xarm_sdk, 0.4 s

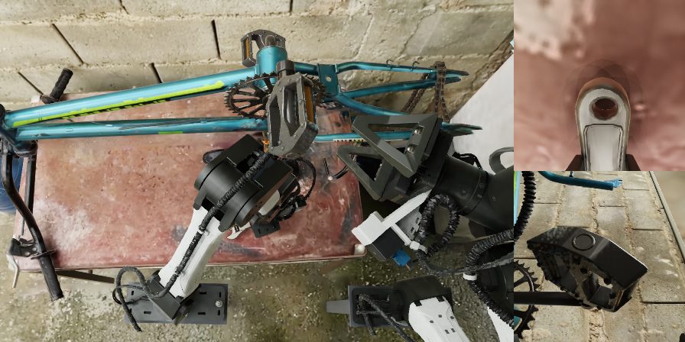R 182 -54 644, 42 91 3, -5 -1 100, 93. L 214 59 23, 5 0 -100, -94 -35 -5, 22. Camera -4 51 1090, 31 2 -95, 2 -100 -1
right.set_servo_cartesian([181.5, -53.6, 644.0, 88.4, 2.7, 155.1])
right.set_gripper_position(838)
left.set_servo_cartesian([213.8, 58.7, 23.3, -177.3, -0.7, -69.5])
left.set_gripper_position(199)

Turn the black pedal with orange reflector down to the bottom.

right.set_servo_cartesian([182.6, -55.1, 636.3, 89.2, 1.3, 154.1])
right.set_gripper_position(850)
left.set_servo_cartesian([197.6, 63.1, 16.4, -180.0, 0.5, -70.0])
left.set_gripper_position(2)
